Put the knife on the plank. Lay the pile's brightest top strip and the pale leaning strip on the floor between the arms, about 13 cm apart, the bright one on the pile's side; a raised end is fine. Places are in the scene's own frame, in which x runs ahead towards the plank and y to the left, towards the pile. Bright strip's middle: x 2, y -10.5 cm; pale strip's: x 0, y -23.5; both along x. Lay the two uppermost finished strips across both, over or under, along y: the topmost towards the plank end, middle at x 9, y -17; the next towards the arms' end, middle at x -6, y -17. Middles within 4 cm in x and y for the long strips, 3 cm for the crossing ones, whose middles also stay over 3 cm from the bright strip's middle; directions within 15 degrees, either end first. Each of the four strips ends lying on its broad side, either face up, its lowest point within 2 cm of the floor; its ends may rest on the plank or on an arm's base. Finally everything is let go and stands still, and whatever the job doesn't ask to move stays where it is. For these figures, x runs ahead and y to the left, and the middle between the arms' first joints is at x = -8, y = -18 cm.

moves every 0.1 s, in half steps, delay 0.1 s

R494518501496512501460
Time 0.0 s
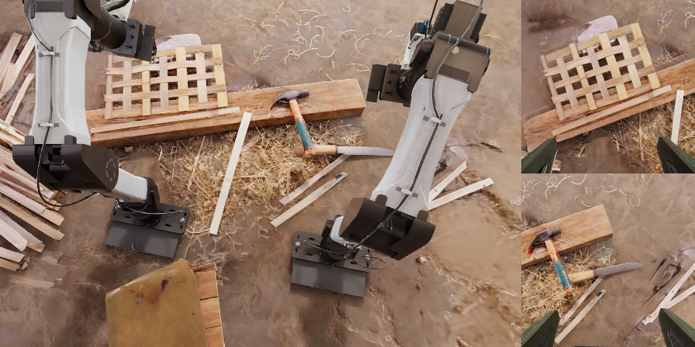C567 R576644351508588548598501482092 L438643379509587549598501481092

R489536504492524501460
R485552505489540504479
R484554503489550504500
R486556503489558504500
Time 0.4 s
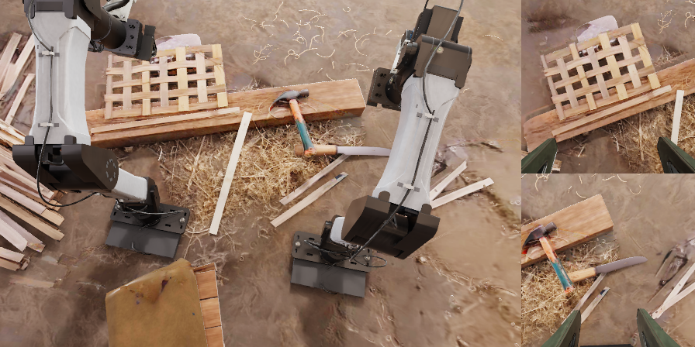C567 R573653352511591539596501471052 L438643379509587549598501481092

R487558505489562504500
R489560506489564506500
R489564508489566508500
R487564508491566508500
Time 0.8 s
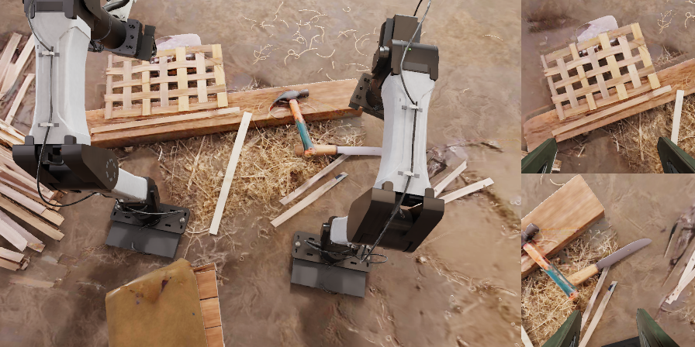C567 R570664352517595527585500447052 L438643379509587549598501481092

R485564509491566508500
R483564509492564510500
R483564509494564509500
R481564510494562511500
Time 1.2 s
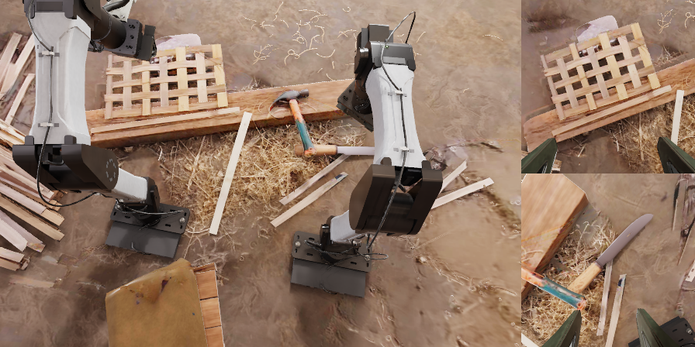C567 R566675354519597515566499425052 L438643379509587549598501481092

R479566508494562511500
R477566508494562513500
R473568509495560515500
R469566510497560517500
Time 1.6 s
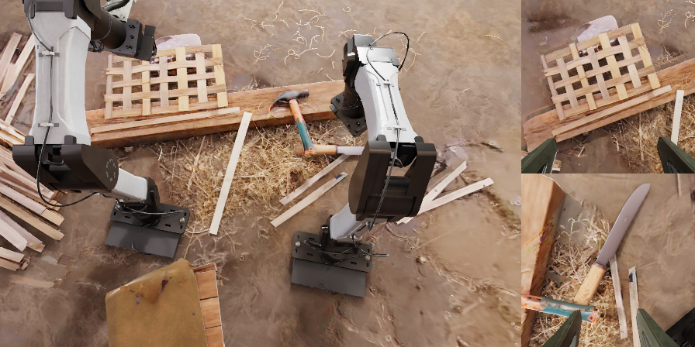C567 R564686355516599505542498409052 L438643379509587549598501481092

R467566508497558517500
R469562506497554517500
R471558505497550517500
R476538502498536513500
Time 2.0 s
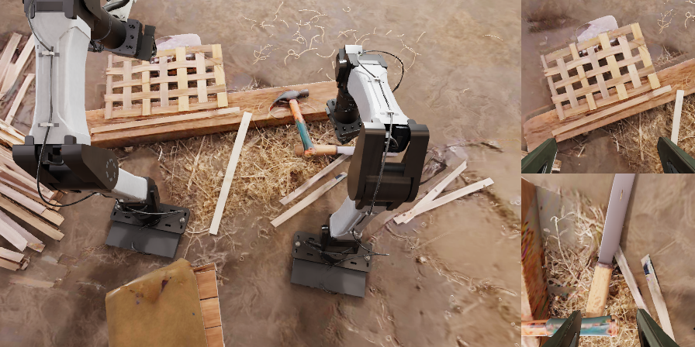C567 R560696356510600500518498402052 L438643379509587549598501481092

R480534502500530510500
R482534503499524508500
R486530501499518506500
R487528498497514505500
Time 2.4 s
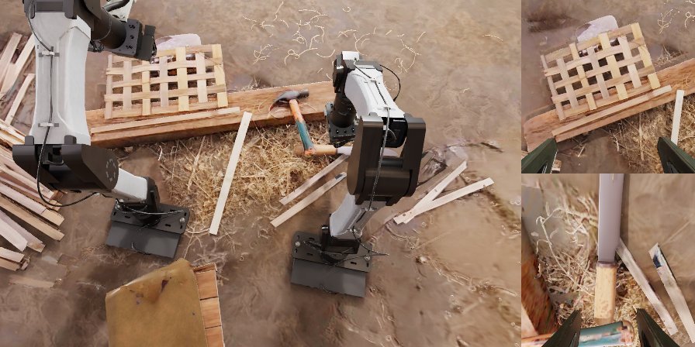C567 R559701357506600499505499400052 L438643379509587549598501481092

R488524500499510504500
R490526502499508504500
R490522500498506502500
R492520499
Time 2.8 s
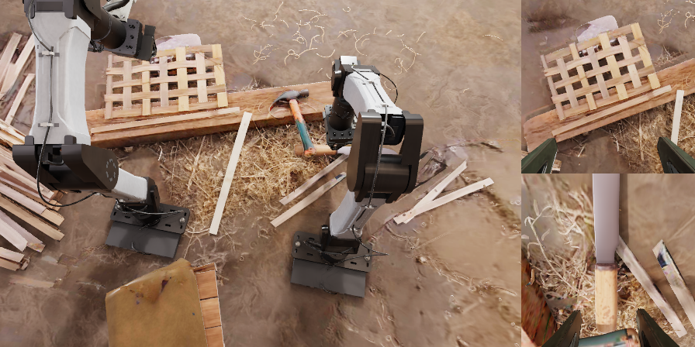C567 R558704357504600499502499400052 L438643379509587549598501481092

R492520499
R494522499
R493520497
R493512497
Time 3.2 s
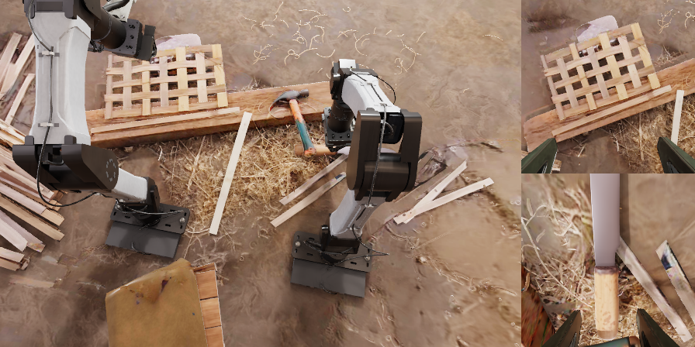C567 R558707357504600499502499400052 L438643379509587549598501481092

R494508499
R494506501
R494506501
R494506501
R494504499
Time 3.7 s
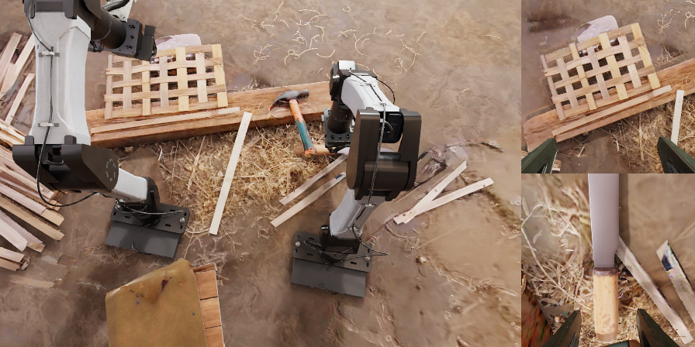C567 R558707357504600499501499400052 L438643379509587549598501481092

R496502499
hold
hold
hold
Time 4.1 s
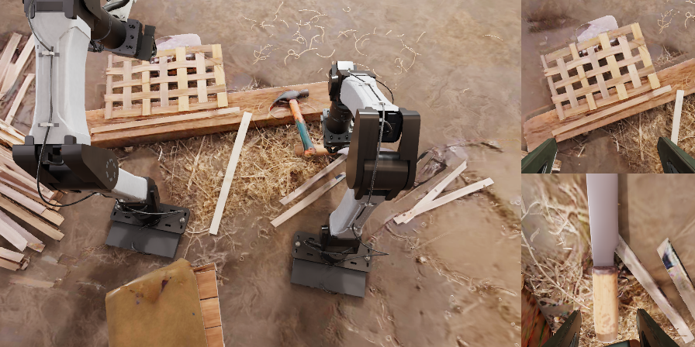C567 R557708357504600498501498400052 L438643379509587549598501481092

R498516502
R497532505
R496540503
R496540499
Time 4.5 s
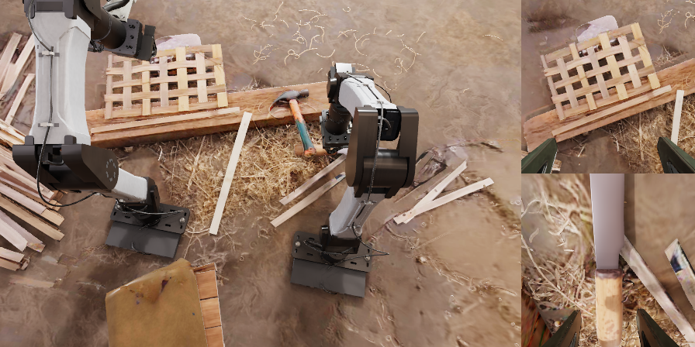C567 R557712358504600499501499400052 L438643379509587549598501481092

R498534500
R500532498
R500528498
R500526498
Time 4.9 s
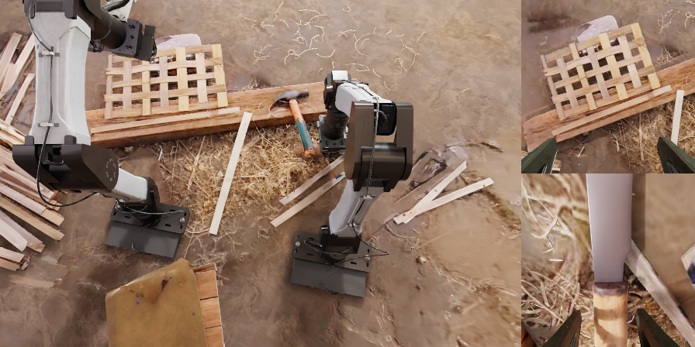C567 R556718358504600499501499400052 L438643379509587549598501481092

R500516498
R500508498
hold
hold
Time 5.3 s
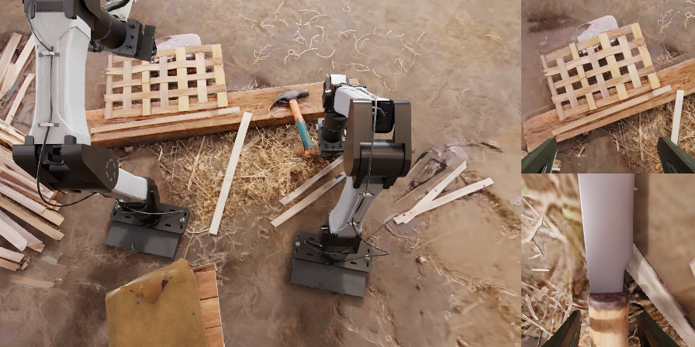C567 R556720357504600498501498400052 L438643379509587549598501481092

R502500500500498502460
R500500500500498502460
R502500500500498500468
R502498500500498500470
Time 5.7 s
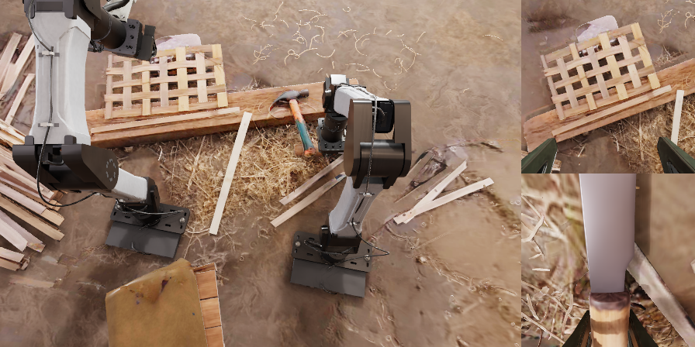C567 R556720358504600499501499400031 L438643379509587549598501481092

R502498500500498500470
R502498500500498500470
R510488500
R519478503
R534478510
R554478518504500497490
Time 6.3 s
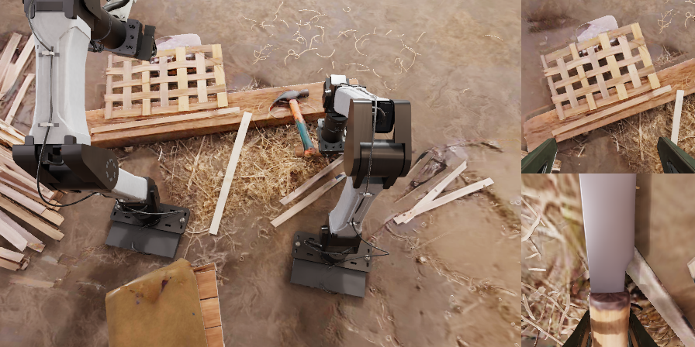C567 R558720356503600496502496400031 L438643379509587549598501481092

R567476530507502495490
R571478532507498493490
R569464530506496491490
R570450528504496491490
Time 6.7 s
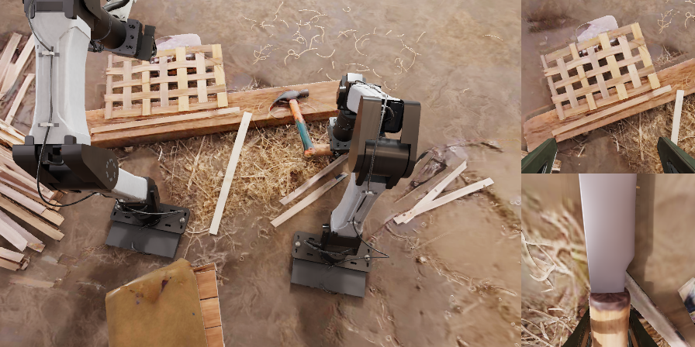C567 R566719358503600496501496400031 L438643379509587549598501481092

R554416529506496491490
R540392527508498490490
R525392526510498490490
R524396528514500489490
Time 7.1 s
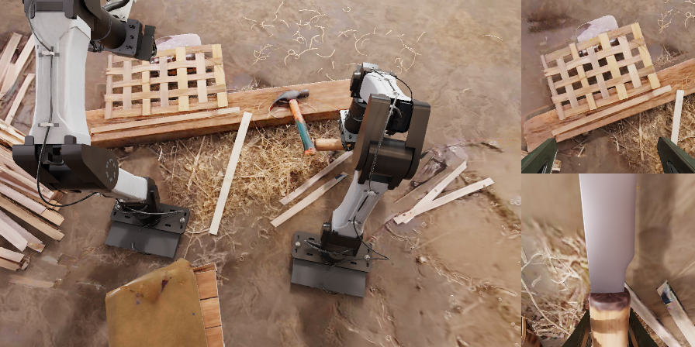C567 R570709358502600492502492400031 L438643379509587549598501481092

R523418526516500489490
R522442522516500489490
R522456518514502489490
R521460514512502490490
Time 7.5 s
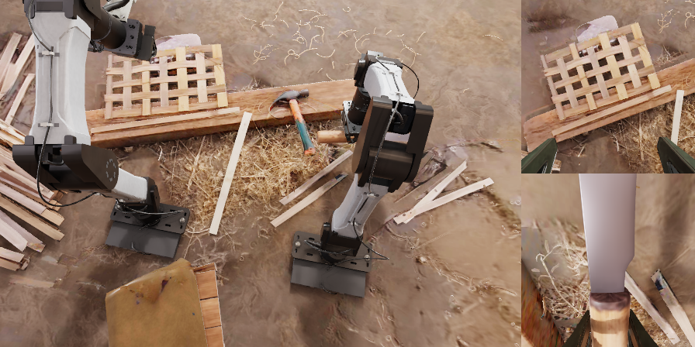C567 R570704359502600494503494400031 L438643379509587549598501481092

R521460514512502490490
R521460514512502490490
R519464515511502492490
R514478510507502493490
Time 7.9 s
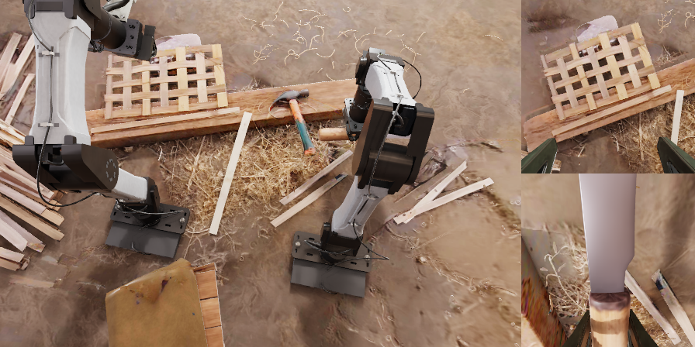C567 R572700361505600498502498400030 L438643379509587549598501481092

R509492502
hold
hold
hold
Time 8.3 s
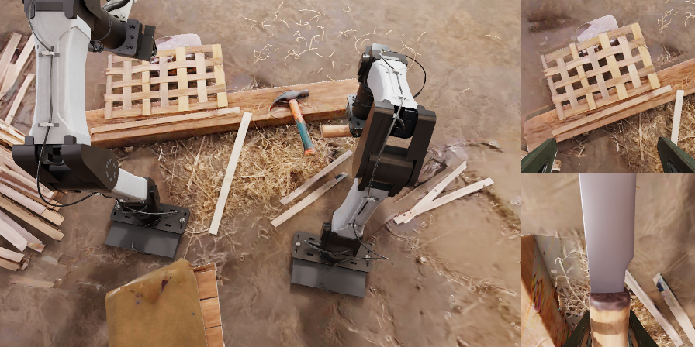C567 R573699361507600499502499400030 L438643379509587549598501481092

hold
R496500511500488502490 L515516491500500500460
R491500520500474502490 L527532483500502500460
R488500533500460502490 L542544472504502499473
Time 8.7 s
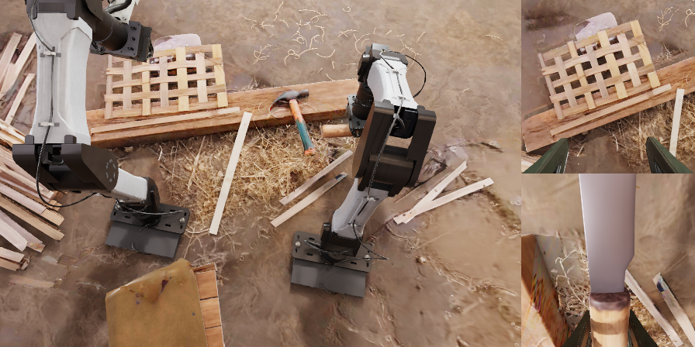C567 R573698362508600500505500400030 L440647378510588547598500479053

R483506540496450503490 L546540465508500499491
R481516542495444505490 L548542461508496499500
R475522541491440506490 L544544465506494499500
R469522540491438506490 L543548468506494499500
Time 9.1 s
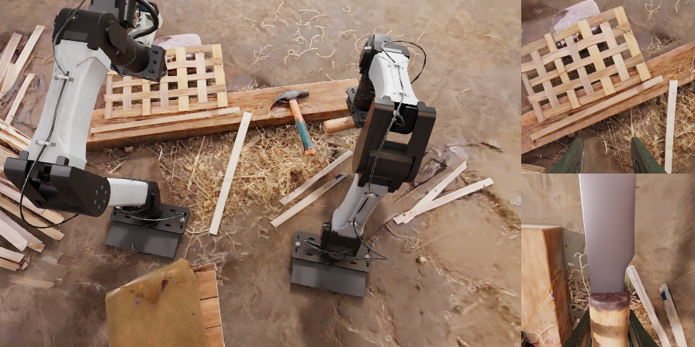C567 R574696368508600503527501404030 L450656372513587547597500474045

R468520545493438505490 L541548468506492499500
R468520545493438507490 L541548468506492499500
R468520545493438507490 L539548470506490499500
R466522545493438507490 L539548470506490499500
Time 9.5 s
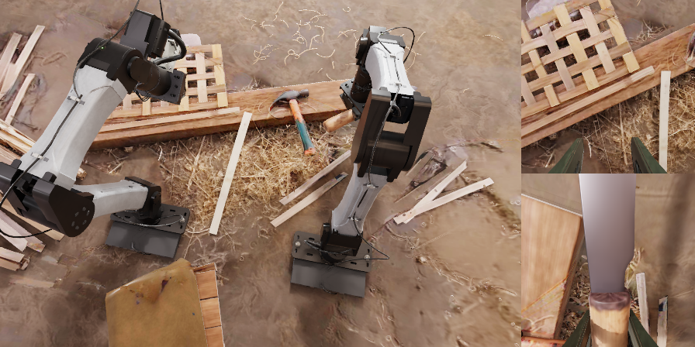C567 R572696375507600503552499415030 L459667366514587547596500472045

R464522545493436507490 L540548472508490499500
R463524543493436507490 L540546472508490499500
R465526543493436507490 L538546475507490497500
R465536541493440507490 L538546475507488497500
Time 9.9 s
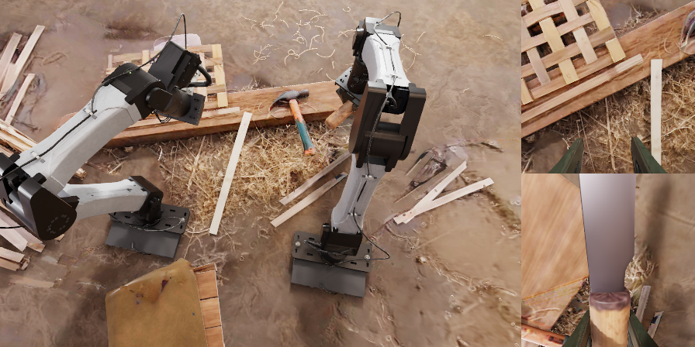C567 R570696381506600504574499432030 L468677360514587547595501470045

R465544539493444507490 L540546476507490497500
R467552529493456507490 L540546476507490497500
R469556522493468507490 L541550478507490497500
R472556515495478507490 L537550479506490499500
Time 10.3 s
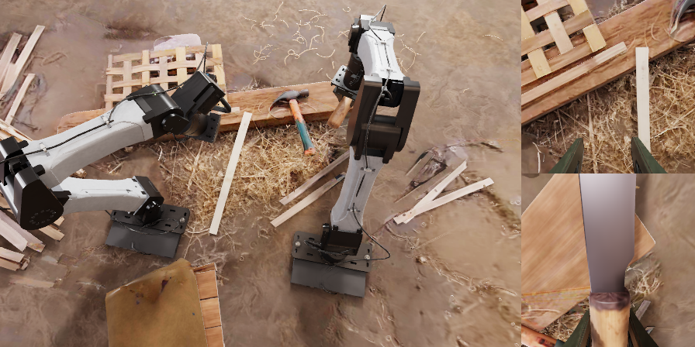C567 R569700385505600503586498449030 L476686354516586548595500469045

R471556509495486507490 L535546481506490499500
R472550503493490507490 L532540486508490499500
R470548493489492508490 L530536486507490497500
R472546491489492508490 L515520495506490499500
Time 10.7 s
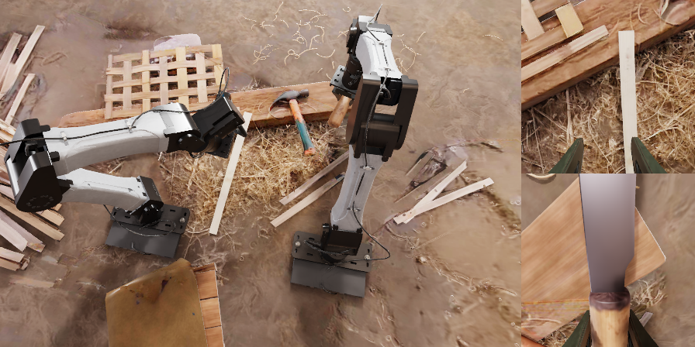C567 R569701388505600506588498452030 L483695350515586549595501469045

R472544491489492508490 L513516495506492499500
R472544491489494508490 L518514497506494497500
R472542493491494508490 L516514497506494497500
R476536492491494508490 L512514498506494499500
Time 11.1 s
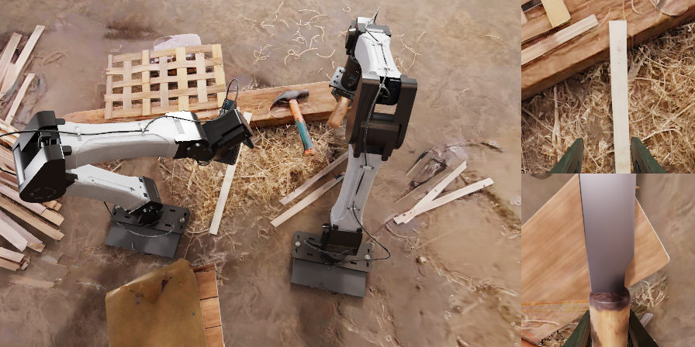C567 R568704387504600504589498454030 L485698348515586549595501470045

R485522495495496505490 L512510498506496499500
R494506499 L512510498506496499500
L508506501506496499500
L508506501506496499500
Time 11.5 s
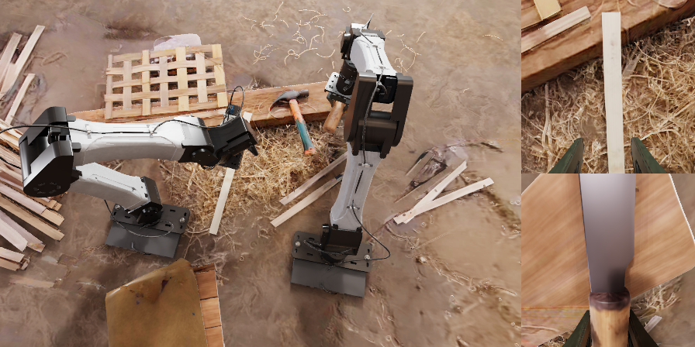C567 R566707387502600501589499455030 L487701347515586550596501470045

L508508501506496499500
L510510500
L508506501
L505502503
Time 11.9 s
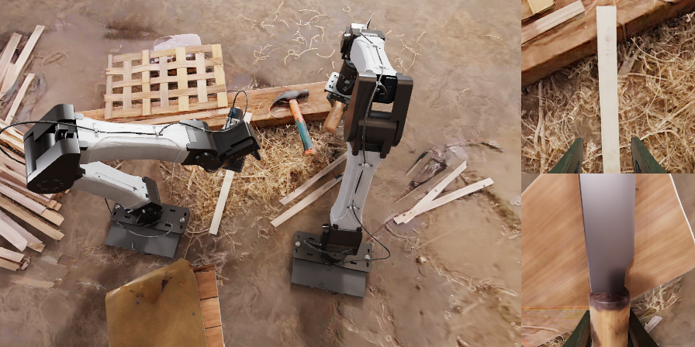C567 R566707387502600501589499455030 L489703346514586550596501471045

L503498506
L501496506
L501496506
L501496506
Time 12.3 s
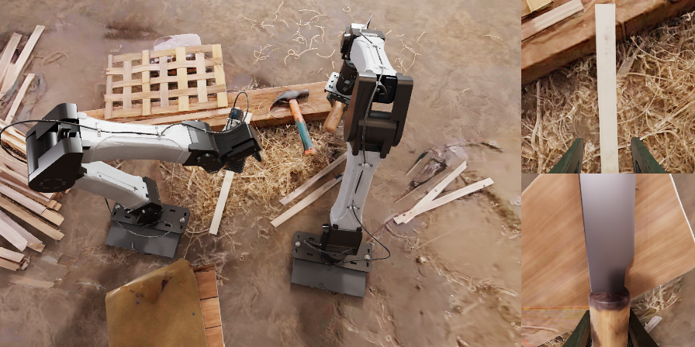C567 R566707387502600501589499455030 L489703346514585550596501471045

L501496504
hold
hold
hold
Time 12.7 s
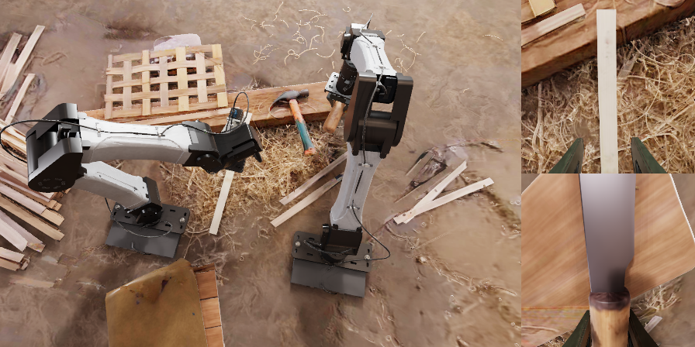C567 R566707387502600501589499455030 L489702347514584552596501472045

hold
hold
R500498502500500500524 L499504492486500503500
R500500502500500500524 L497506484475500507500
R500498502500500500520 L499508474459500510500
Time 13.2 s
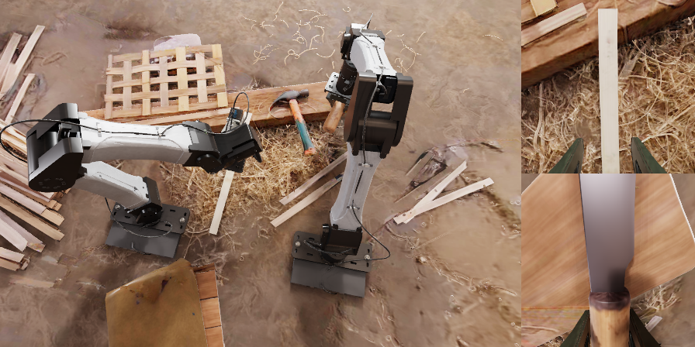C567 R566707387502600501589499455052 L487704345510587549596505472045

L511498472452498505500
R500474500 L519500470449498499500
R500450502 L520510466447498500500
R511426496504504499483 L519518470457500498500
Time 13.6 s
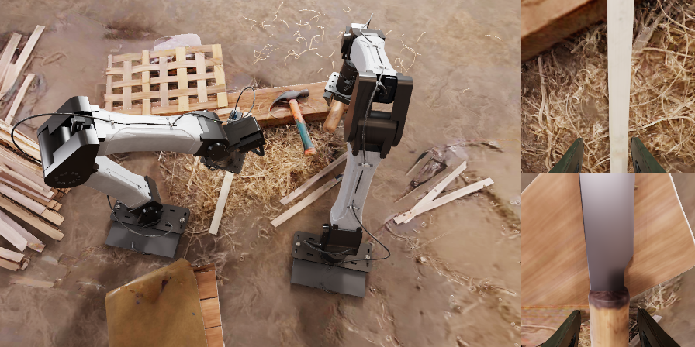C567 R565705385501600499589498455053 L485707342501596528596507474045

R525416493508508499483 L520520478468502494500
R530424486508508499490 L520512486478502492500
R547436479514512497500 L517516493486502492500
R569452465515518495500 L513524495491502494500
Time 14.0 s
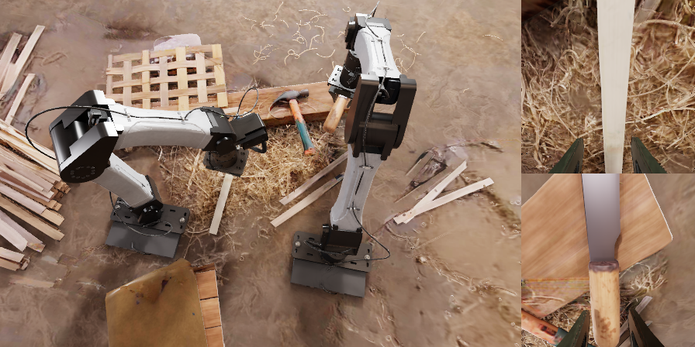C567 R567696384502600501589499454036 L487711339501598518597504474045

R579472445509522496500 L507530495491502496500
R582488438507522495500 L497532493490502500500
R580496436505520495500 L497520493492500499500
R577496435505520493500 L499510494491500498500
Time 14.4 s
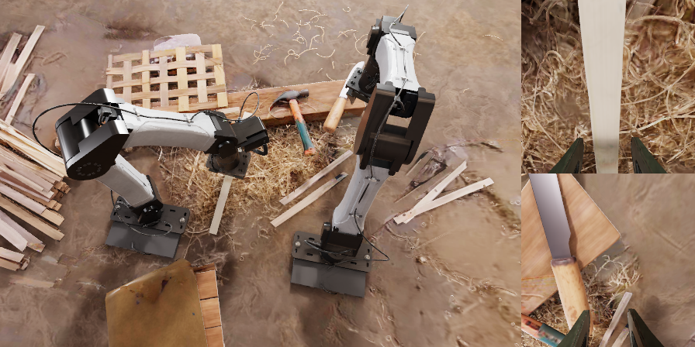C567 R580694375504600507582501443036 L487715339502599517596503474045

R577492435505520493500 L501504496493500497500
R577492435505520493500 L501502496493500497500
R579494434504520491500 L501502496493500497500
R579494434504520491500 L501502496493500497500
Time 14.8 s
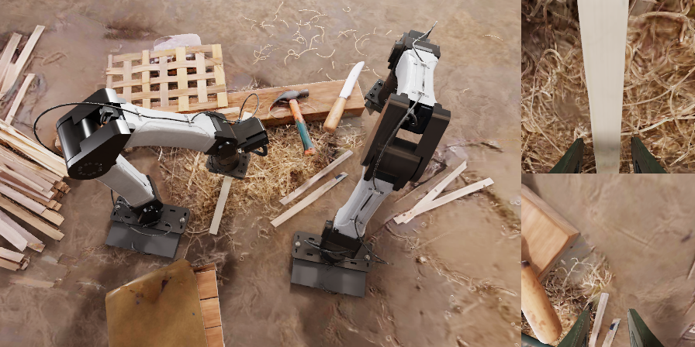C567 R590693367507599510576501435036 L487715339502599517596502474045

R577494433504518491500 L501502496493500497500
R577494433504518491500
R575496433504518491500 L502500498498502500460
R573496434502518491500 L500500500498502500460
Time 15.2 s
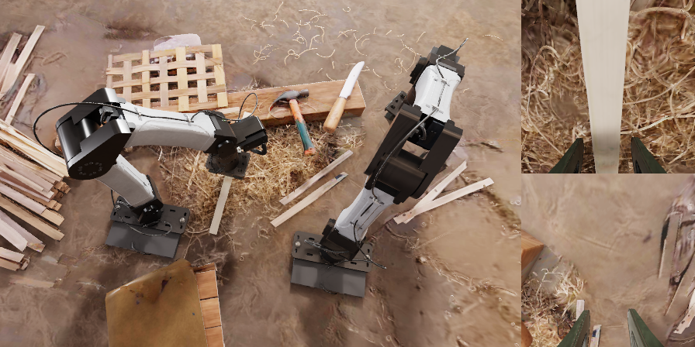C567 R603693358511599513569501427036 L487715339503599514597501474021

R573498432503518493500 L500500500500500500479
R573498432502518491500 L500500500500500500480
R573500432502518491500 L500500500500500500480
R569500432503518493500
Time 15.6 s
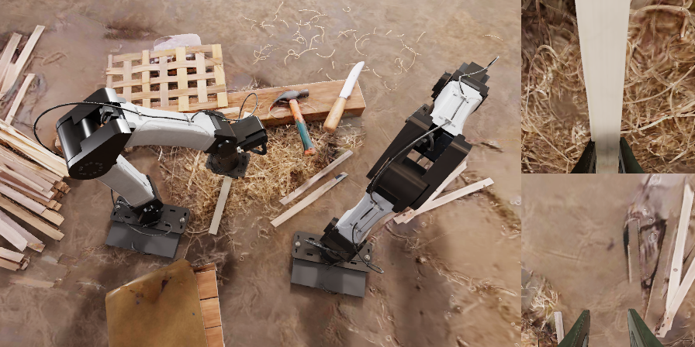C567 R615693349516598514561501421036 L487716339503599514596501473021

R569504432503518493500 L499482494
R567508433503518493500 L497464486
R563516435503518493500 L499446482
R559522436503516493500 L510430486505498493490
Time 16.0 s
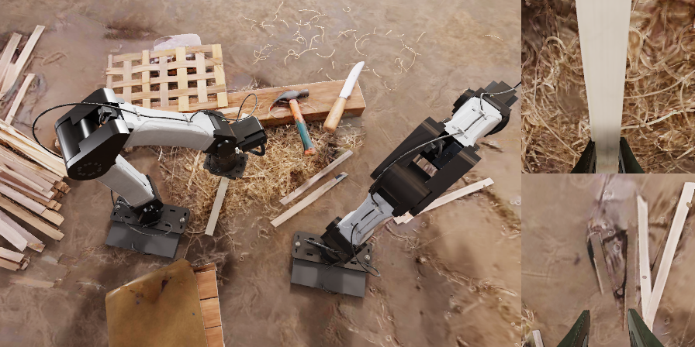C567 R627695340523596514552500415036 L483714336497599511596505473021

R552532441501516496500 L526440495506498487490
R545540445500514498500 L527456501508498486490
R538544450500512500500 L521472502504498491490
R534552453499512504500 L516476501505500493490
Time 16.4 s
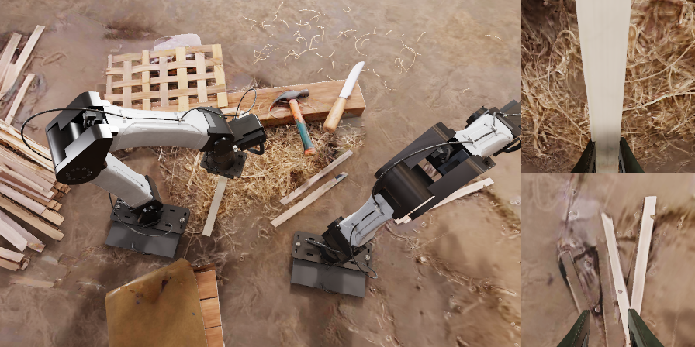C567 R636697333530594515545500411036 L484709336500599512596503474021

R518544464497508507500 L516476501505500493490
R513542469497506507500 L519476503505500493490
R513538473499506504500 L515480503505498493490
R513538473499508506500 L509486502503498495490
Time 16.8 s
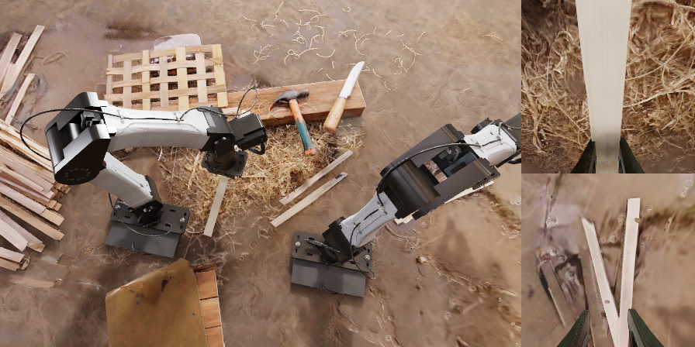C567 R640701329532594514542499409036 L486707336502599513596501474021

R509538472498508509500 L502494502
R509536474499506506500
R510534476499506506500
R504532477499506506500
